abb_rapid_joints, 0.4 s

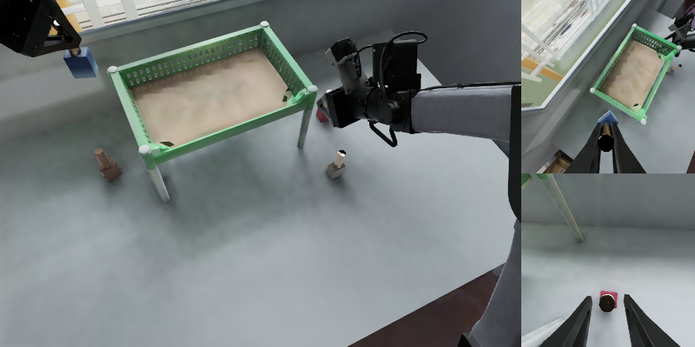R joints 7 117 70 4 -15 -13, 516 -203 63, 67 34 -66, 44 -90 -2, 45. L joints -8 104 119 -72 17 24, 424 203 306, 47 -36 -81, -60 -80 1, 14. Camera 21 -6 629, 50 -6 -86, -7 -100 3
T_ROB_R: MoveAbsJ [6.7,117.2,70.3,4.4,-14.7,-13.3], vmax, fine, tool0;
T_ROB_R: g_MoveTo 44.5;
T_ROB_L: MoveAbsJ [-7.7,103.7,118.7,-71.8,17.4,23.5], vmax, fine, tool0;
T_ROB_L: g_MoveTo 14.1;

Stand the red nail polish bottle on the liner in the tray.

T_ROB_R: MoveAbsJ [6.9,117.7,70.7,4.9,-14.3,-12.9], vmax, fine, tool0;
T_ROB_R: g_MoveTo 44.8;
T_ROB_L: g_MoveTo 0.0;
